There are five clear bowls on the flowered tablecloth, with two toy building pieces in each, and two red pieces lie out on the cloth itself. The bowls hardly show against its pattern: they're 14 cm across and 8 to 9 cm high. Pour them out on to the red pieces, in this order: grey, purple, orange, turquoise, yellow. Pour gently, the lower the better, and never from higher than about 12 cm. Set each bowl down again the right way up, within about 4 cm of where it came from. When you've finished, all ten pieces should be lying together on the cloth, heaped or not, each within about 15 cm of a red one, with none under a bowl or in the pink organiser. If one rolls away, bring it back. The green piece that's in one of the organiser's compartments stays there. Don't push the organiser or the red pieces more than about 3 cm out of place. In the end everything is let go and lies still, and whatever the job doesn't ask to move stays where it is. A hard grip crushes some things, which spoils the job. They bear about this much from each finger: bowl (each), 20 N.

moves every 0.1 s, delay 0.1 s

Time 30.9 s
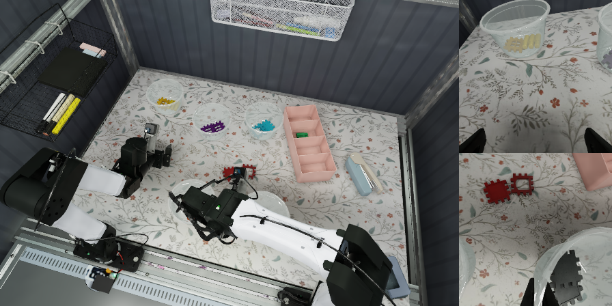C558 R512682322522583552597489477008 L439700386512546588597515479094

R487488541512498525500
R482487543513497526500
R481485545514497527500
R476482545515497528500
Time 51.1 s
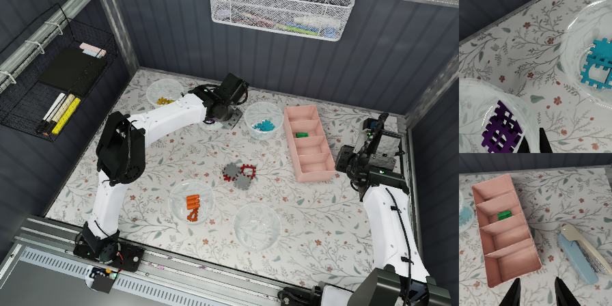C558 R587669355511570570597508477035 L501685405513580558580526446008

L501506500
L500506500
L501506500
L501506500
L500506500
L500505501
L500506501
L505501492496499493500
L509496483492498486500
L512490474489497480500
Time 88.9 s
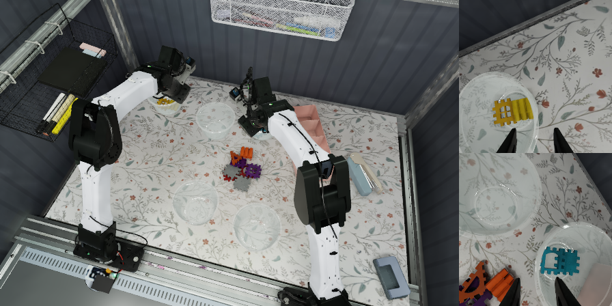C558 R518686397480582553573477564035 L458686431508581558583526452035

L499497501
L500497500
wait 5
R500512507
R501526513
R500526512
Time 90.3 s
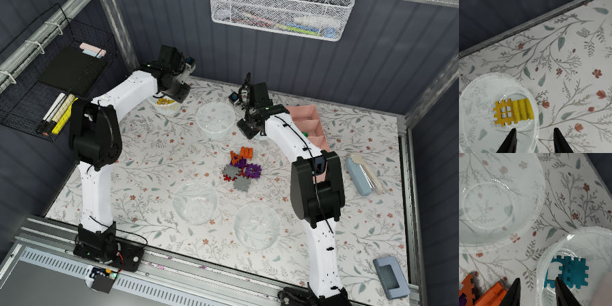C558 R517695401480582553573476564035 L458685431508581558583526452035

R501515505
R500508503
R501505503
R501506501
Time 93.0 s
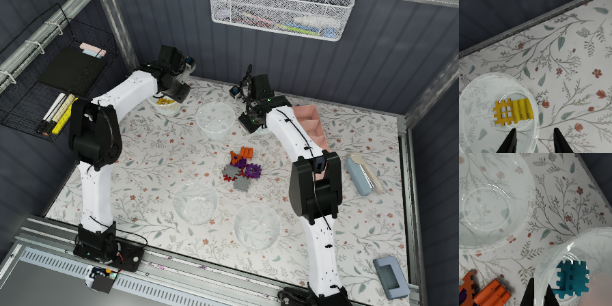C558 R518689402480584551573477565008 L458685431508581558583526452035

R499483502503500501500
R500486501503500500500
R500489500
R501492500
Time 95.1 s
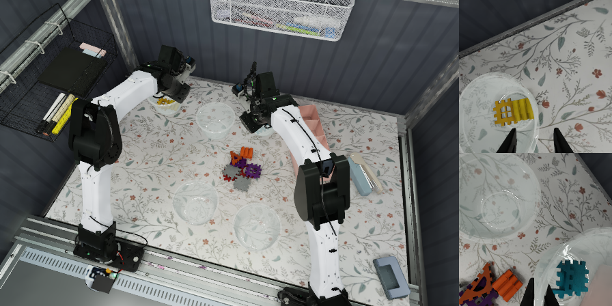C558 R517683397472583549576488564008 L458685431508581558583526452035

R480474469492503531500
R476477469491503532500
R474478469491503532500
R474478470491503532500
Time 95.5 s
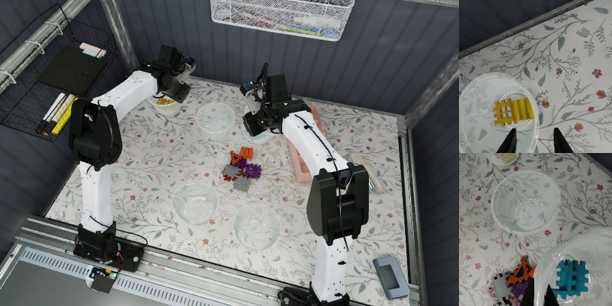C558 R514675386454577545579513560008 L458685431508581558583526452035

R474478471491503532500
R474478473491502532500
R474479475491502532500
R475481476491502532500
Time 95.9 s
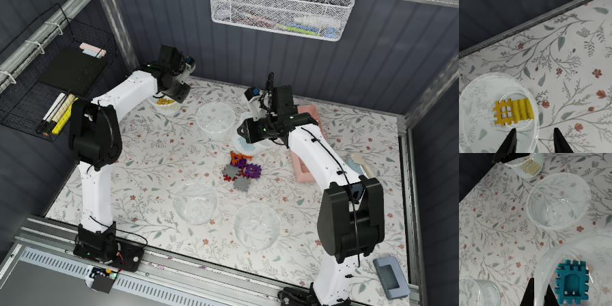C558 R508671376436566541575539553008 L458685431508581558583526452035

R476482477491502532500
R477482479492501533500
R479481481492501533500
R481481484492501532500
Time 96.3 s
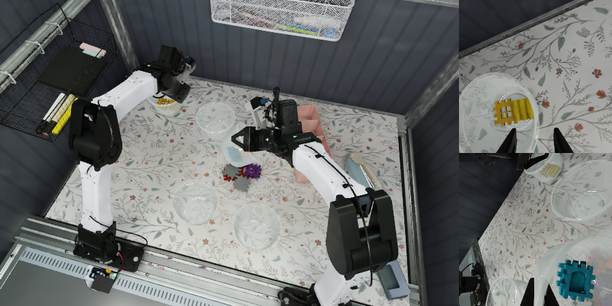C558 R504670368423550538563564544008 L458685431508581558583526452035

R483480486492500532500
R487479489492500531500
R490480490492500531500
R496480493491500530500
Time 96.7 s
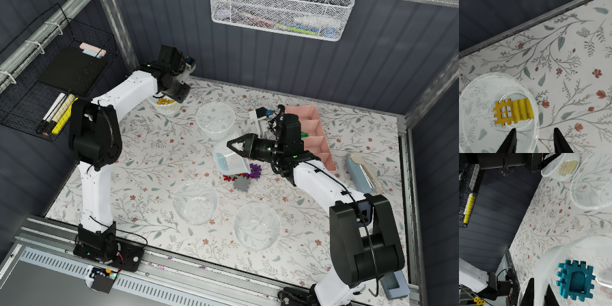C558 R501669363413532538545583532008 L458685431508581558583526452035

R500481494491500530500
R505484499490501528500
R510491503489502526500
R513500507487502523500
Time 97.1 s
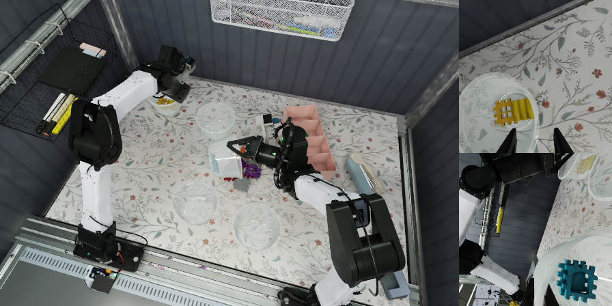C558 R501665360409514539524594523008 L458685431508581558583526452035

R516506508486503522500
R518509509485503521500
R519510509485503521500
R519510509485503520500
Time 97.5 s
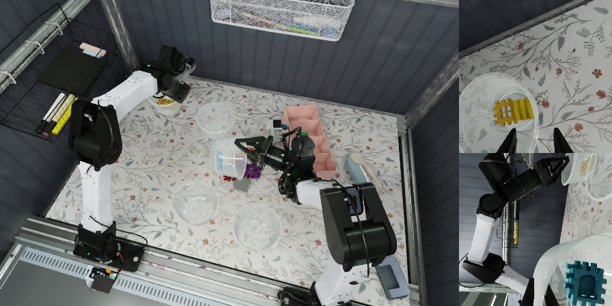C558 R507666364410499544502600507008 L458685431508581558583526452035

R518511508486503520500
R513508505490501515500
R504502502494500510500
R497496500497500505500
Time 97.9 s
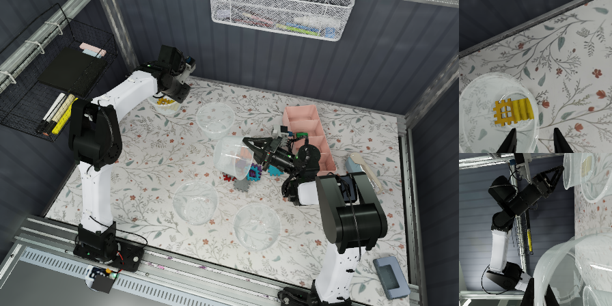C558 R512668366413490548486599495008 L458685431508581558583526452035

R491490499498500503500
R487484500
R488485499
R493491501
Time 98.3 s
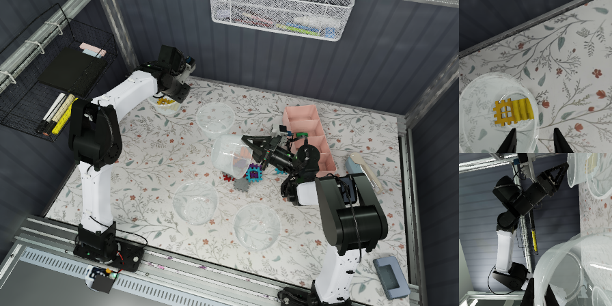C558 R510665366413488548483598493008 L458685431508581558583526452035

R498500505
R499503505
R499502505
R499502504
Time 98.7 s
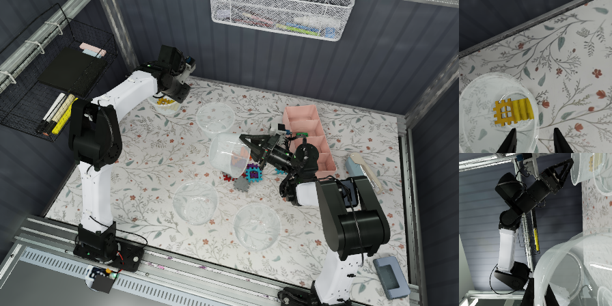C558 R509663365413488548483598493008 L458685431508581558583526452035

R499501504
R498502503
R498503502
R499505501
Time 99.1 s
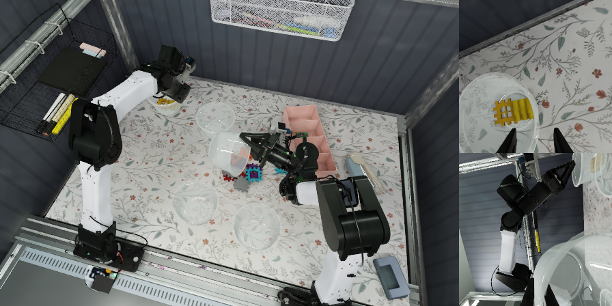C558 R509662366413488549482598494008 L458685431508581558583526452035

R499505500
R500505501
R500504501
R500503500
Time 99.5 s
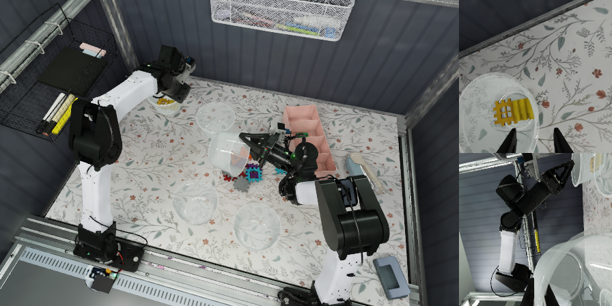C558 R509663366413488549482598493008 L458685431508581558583526452035

hold
hold
hold
R499496504505499494500 L498514505
R499493507509499488500 L496528510
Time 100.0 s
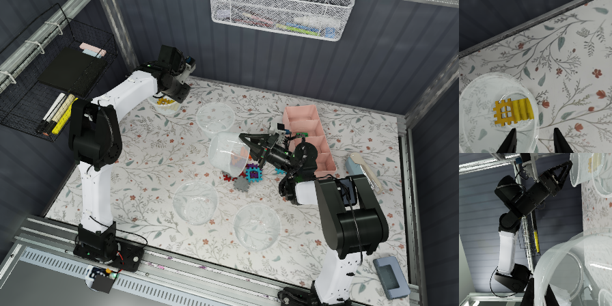C558 R509664367413489549483598492008 L458685431508581558583526452035

R499492507509499488500 L496530510
R499489506513498485500 L494540512
R499486506515497481500 L493548513
R499483509518496478500 L494551512497500501500
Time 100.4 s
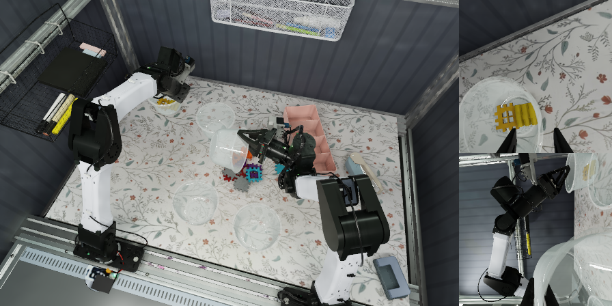C558 R508664370412496548494600498008 L457687434509579561584527453035

R500483510519496476500 L494550508496500501500
R501488510518496474500 L496539505496500501500
R502494509517496473500 L498529504497500500500
R504497509515496473500 L498525503
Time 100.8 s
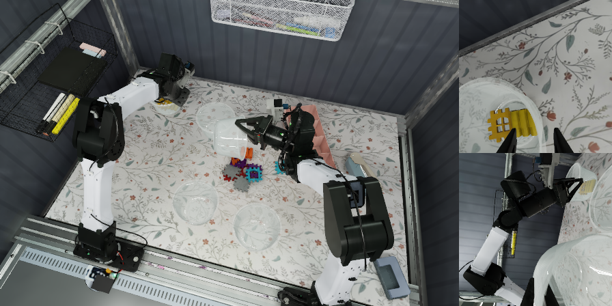C558 R506659376411507545515598515008 L456694436509579560584527453035

R505497509515496473500 L498525502497500501500
R506498510514496472500 L497526501496500501500
R507501511513496472500 L497526501496499501500
R507508512510496471500 L497524500496499501500
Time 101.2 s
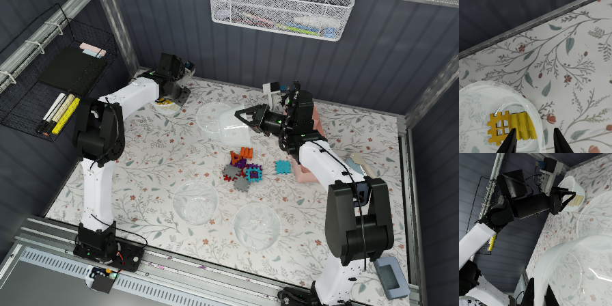C558 R507655382413521545538587532008 L456695437509579560584527453035

R508517513508496470500 L497516499497500501500
R509523512506496470500 L499506499
R509523510505496470500
R508521509505495470500
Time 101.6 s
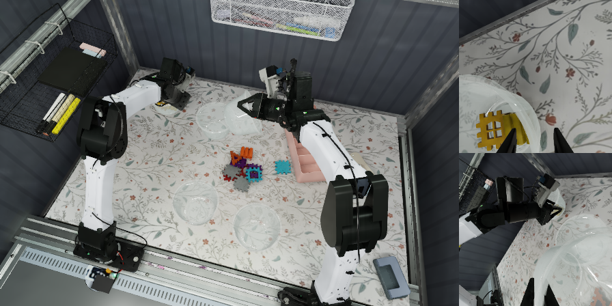C558 R509654389420538547558570542008 L455700436508581558584526452035

R507519508505495470500
R508520508505494470500 L500499499500500500472
R509522507505494470500 L500499499500500500472
R510525507505494469500 L500498500500500500486
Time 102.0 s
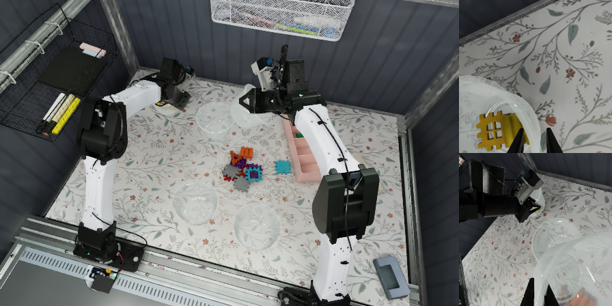C558 R510656394431554548573547550008 L455700436508581558584526452015

R511527507504494469500
R511529507504494470500
R511529507504494470500
R511532506504495470500 L500492499
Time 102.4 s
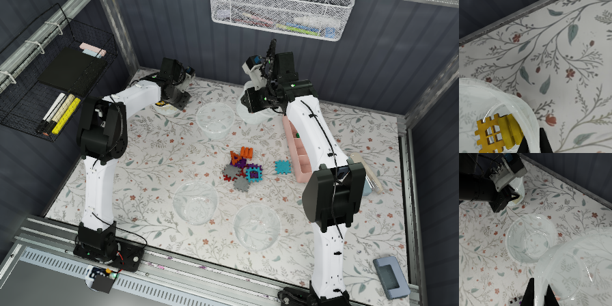C558 R512662399447568550580522556008 L455700436508581558584526452009

R511533507505494470500 L501486498
R510536506505494471500 L501476498
R510537507505494471500 L501465498
R510541507504495474500 L501452500
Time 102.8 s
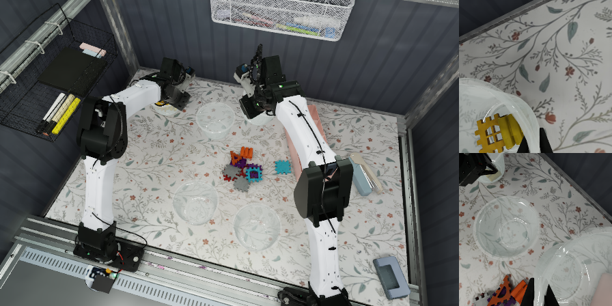C558 R514671401464578552580496560008 L455700436508582556583526451009

R508547507503495477500 L501444502
R507553505502497485500 L501454500
R506555504501498491500 L500466497
R504544504501499496500 L500478495
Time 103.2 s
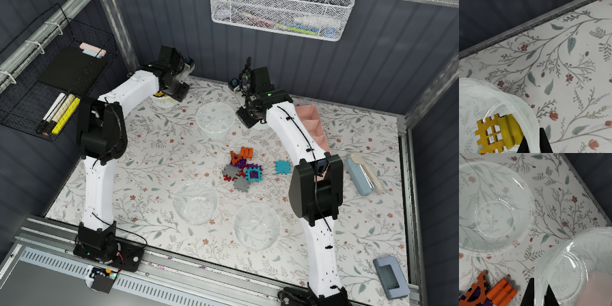C558 R516685402479583552574479563008 L456691437508582557584526451009

R501534506503499498500 L500481496
R499532508504499500500 L501479499
R499533505503499500500 L501478500503500499500
R499534503 L502478501504500499500
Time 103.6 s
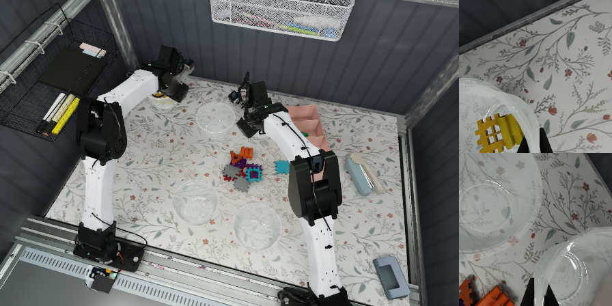C558 R517696402481583552574477563008 L455691436507583555583525451009

R500524502 L502480502504500499500
R500516501 L502487502503500499500
R501515498 L501496501
R501515496 L500505500
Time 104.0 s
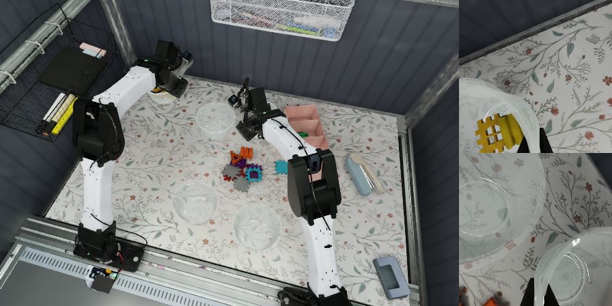C558 R516699404481581555574475563008 L455684436508581558584526452009

R501515496497499500528 L500507499
R501515495497499500528 L500507500
R501512495497499500515 L500507500
R500503498 L500506500
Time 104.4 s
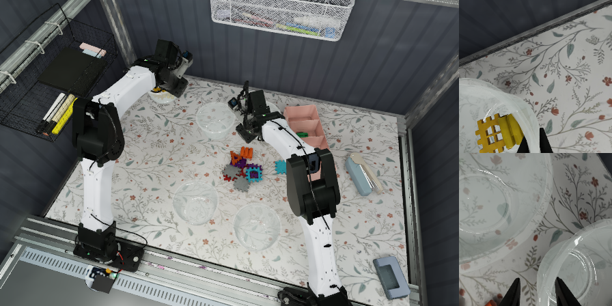C558 R517703403481582554574476563035 L455684437508581559584526452009

R499495501 L500506500
R498494502 L500506500
R498494502 L500506500
R499494502 L500506499
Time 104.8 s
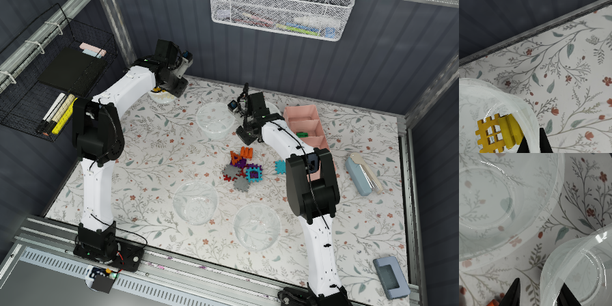C558 R516705402480583552573477564035 L455684437508581559584526452009

R499479500 L500506499
R499465498 L500506500
R499451493 L500506500
R499441489 L500505500
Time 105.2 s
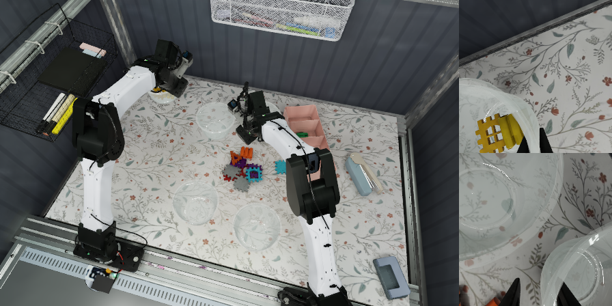C558 R516703402480583552573477565035 L455684437508581559584526452009

R499444487 L500505499
R498440486 L500506500
R496440484 L500505500
R497449484 L500504500
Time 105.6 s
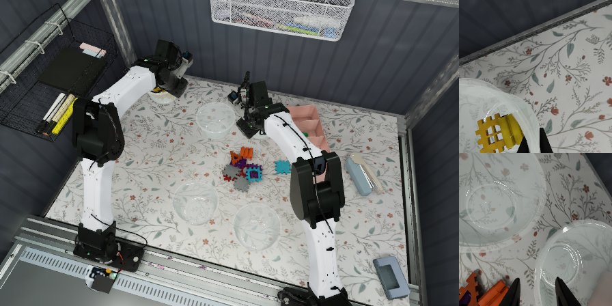C558 R516691400480583552573477565035 L455684436508581558584526452009

R506449480501504501500 L500502500
R515450477501507502500
R515459480500507501500
R524464479500510502500
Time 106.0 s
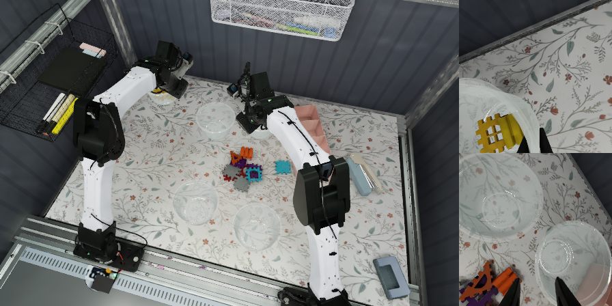C558 R516679396479582553573477564035 L455685436508581558584526452009

R532472478499512503500
R534479479499512502500
R539478480500514503500
R540477480501515505500
